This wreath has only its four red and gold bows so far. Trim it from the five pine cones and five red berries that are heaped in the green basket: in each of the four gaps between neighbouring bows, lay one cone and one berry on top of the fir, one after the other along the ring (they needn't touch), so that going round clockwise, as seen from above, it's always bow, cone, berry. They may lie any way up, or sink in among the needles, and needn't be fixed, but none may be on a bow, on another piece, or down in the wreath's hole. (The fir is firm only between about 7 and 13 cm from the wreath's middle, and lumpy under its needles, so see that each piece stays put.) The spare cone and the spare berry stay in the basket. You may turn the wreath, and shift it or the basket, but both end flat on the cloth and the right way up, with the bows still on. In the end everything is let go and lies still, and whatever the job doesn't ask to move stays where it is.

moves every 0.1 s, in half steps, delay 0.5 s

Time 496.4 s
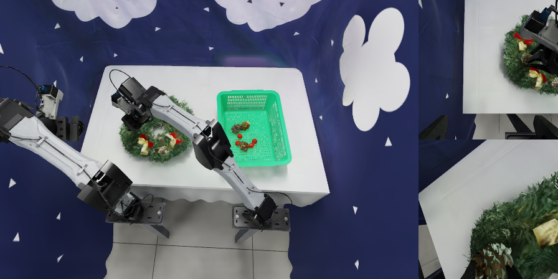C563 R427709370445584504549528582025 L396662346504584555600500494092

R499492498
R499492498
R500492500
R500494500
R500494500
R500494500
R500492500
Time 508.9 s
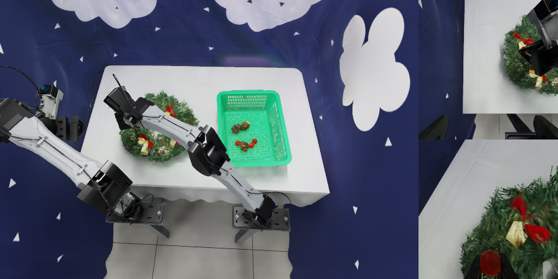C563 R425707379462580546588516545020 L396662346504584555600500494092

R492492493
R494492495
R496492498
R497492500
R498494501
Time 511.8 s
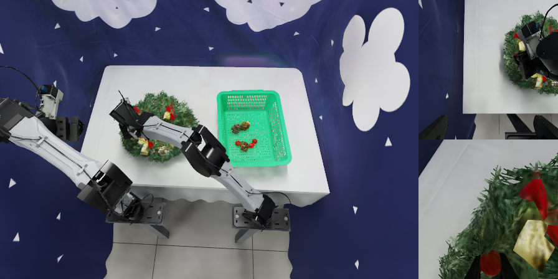C563 R424724378461579548588516545020 L396662346504584555600500494092

R502494499
hold
hold
hold
R499502498499500498514
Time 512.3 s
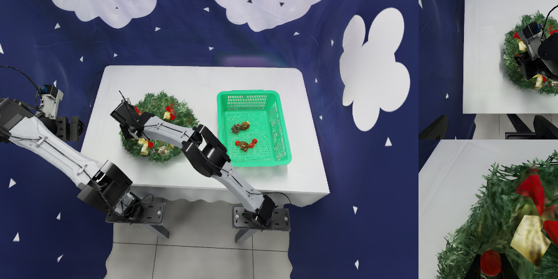C563 R425723378462579547588515545020 L396662346504584555600500494092

R499502498499500498514
R498500501500500500512
R497498502
R497498502
R496498501
R489448506502500506500
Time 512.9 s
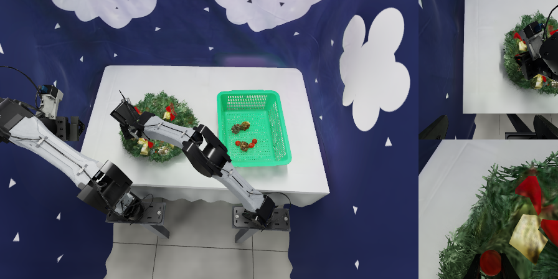C563 R425723377462580547588515545027 L396662346504584555600500494092

R483398510507500512500
R487358512508502514500
R499346506506502511500
R547366500498510507500
R584392500493516508500
R627442501486524501500
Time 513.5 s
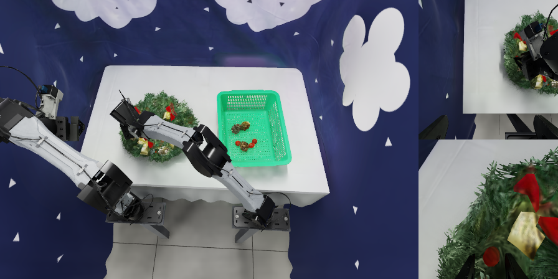C563 R425721377463580547588515545033 L396662346504584555600500494092

R656490499478528494500
R667528494472528489500
R665544488469528488500
R661538483470526490500
R659530480471526491500
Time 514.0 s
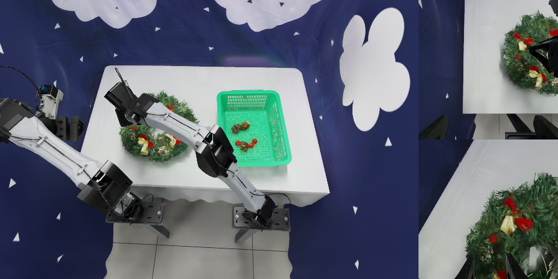C563 R432695377461579548589519541033 L396662346504584555600500494092

R661524479471526491500
R661526479471526491500
R656524479472526493500
R653520479474524495500
R652516480475522493500
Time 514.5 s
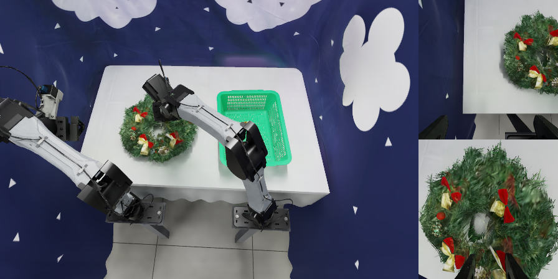C563 R466696375476588540596517520033 L396662346504584555600500494092

R652514480475520493500
R650516481475518493500
R649516480474518495500
R648522478472518493500
R645526478474516495500
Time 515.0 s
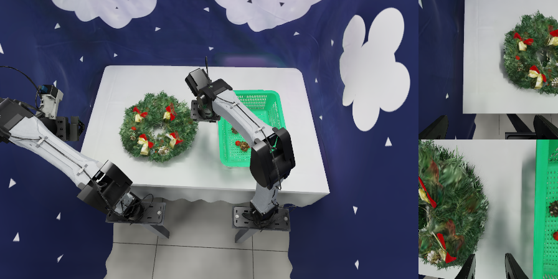C563 R500696373488595529599514495033 L396662346504584555600500494092

R626554482474516495500
R607582483474516495500
R564606483472510496500
R537618486472508496500
R517602485476504495500
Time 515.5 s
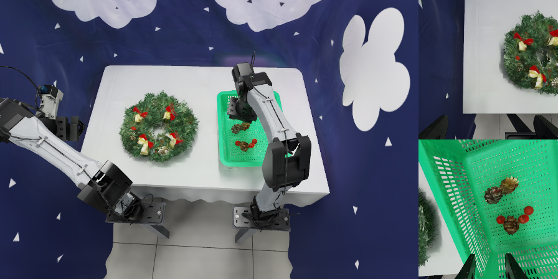C563 R534696370497599515596507472033 L396662346504584555600500494092

R511580484480504497500
R509554486485504496500
R509542486485504496500
R509536486488502497500
R508534487488502497500
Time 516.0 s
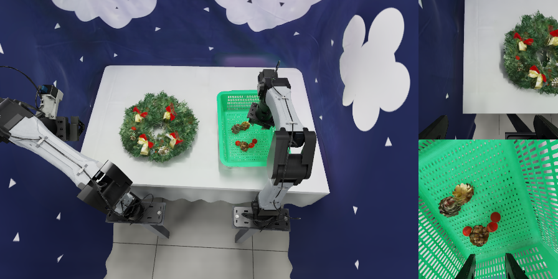C563 R550708369499600505592503461033 L396662346504584555600500494092

R508534487488502497500
R508532487488502497500
R509528488490502497500
R507516492493502498500
R504506499
